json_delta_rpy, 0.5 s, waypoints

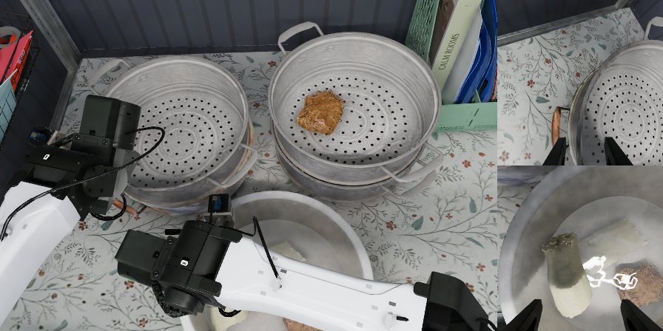R 174 106 132, 29 -2 -96, 4 -100 3, 75. L 327 318 190, 48 41 -78, 84 -48 26, 38. Camera 3 1 793, 48 11 -87, 6 -99 -10

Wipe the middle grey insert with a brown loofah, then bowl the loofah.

{"right": {"position": {"x": 87.6, "y": -51.6, "z": 53.5}, "rotation": {"roll": 0.9, "pitch": -6.3, "yaw": 20.0}, "grip": 0.90}, "left": {"position": {"x": 6.2, "y": -56.0, "z": 39.2}, "rotation": {"roll": 6.9, "pitch": 1.2, "yaw": -33.5}}}
